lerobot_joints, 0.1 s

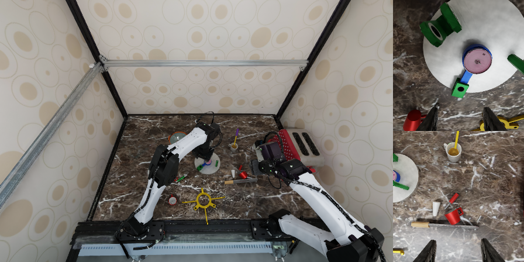R joints 21 57 52 -53 8 12, 245 -235 176, 53 7 -85, 13 -99 0, 52. L joints -41 130 118 -79 0 -13, 330 18 88, -2 2 -100, -47 -88 -1, 50. Camera -120 66 885, 63 -2 -77, -2 -100 1
{"right_j1.pos": 20.7, "right_j2.pos": 57.2, "right_j3.pos": 51.9, "right_j4.pos": -52.9, "right_j5.pos": 7.9, "right_j6.pos": 11.5, "right_grip.pos": 56, "left_j1.pos": -40.7, "left_j2.pos": 130.3, "left_j3.pos": 118.1, "left_j4.pos": -79.2, "left_j5.pos": 0.0, "left_j6.pos": -13.2, "left_grip.pos": 53}

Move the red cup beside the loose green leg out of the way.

{"right_j1.pos": 20.7, "right_j2.pos": 57.2, "right_j3.pos": 51.9, "right_j4.pos": -52.9, "right_j5.pos": 7.9, "right_j6.pos": 11.5, "right_grip.pos": 54, "left_j1.pos": -38.1, "left_j2.pos": 126.1, "left_j3.pos": 110.7, "left_j4.pos": -80.2, "left_j5.pos": -0.4, "left_j6.pos": -4.6, "left_grip.pos": 53}
